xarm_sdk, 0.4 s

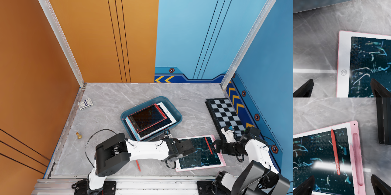R 190 -353 58, 34 28 -90, -1 -95 -30, 95. L 173 -96 51, 39 -20 -90, 15 -95 28, 94. Camera -126 54 875, 64 0 -77, 0 -100 0
right.set_servo_cartesian([190.0, -353.1, 57.8, -161.5, -19.0, -6.8])
right.set_gripper_position(849)
left.set_servo_cartesian([172.8, -95.9, 51.2, 162.9, -19.8, 15.0])
left.set_gripper_position(845)

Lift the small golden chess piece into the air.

right.set_servo_cartesian([210.9, -330.4, 140.6, -157.3, -25.2, -0.7])
right.set_gripper_position(766)
left.set_servo_cartesian([178.6, -38.7, 132.8, 162.4, -24.6, 14.7])
left.set_gripper_position(796)
